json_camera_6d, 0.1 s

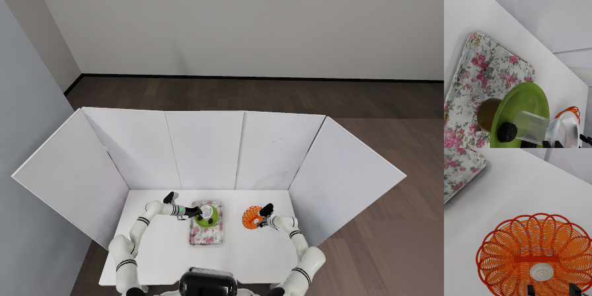R 253 471 1288, -25 33 91, 80 -45 38, 46. L -132 393 1212, 65 31 69, 68 -64 -35, 6. Camera 1339, 3 -67 -74
{"right": {"position": [0.253, 0.471, 1.288], "rotation": [-0.538, -0.830, 0.149, 0.805, -0.453, 0.384], "gripper": 0.046}, "left": {"position": [-0.132, 0.393, 1.212], "rotation": [-0.334, -0.700, 0.631, 0.678, -0.643, -0.355], "gripper": 0.006}}

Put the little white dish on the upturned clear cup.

{"right": {"position": [0.253, 0.471, 1.288], "rotation": [-0.538, -0.830, 0.148, 0.805, -0.453, 0.385], "gripper": 0.047}, "left": {"position": [-0.131, 0.396, 1.218], "rotation": [-0.334, -0.695, 0.636, 0.675, -0.648, -0.353], "gripper": 0.000}}
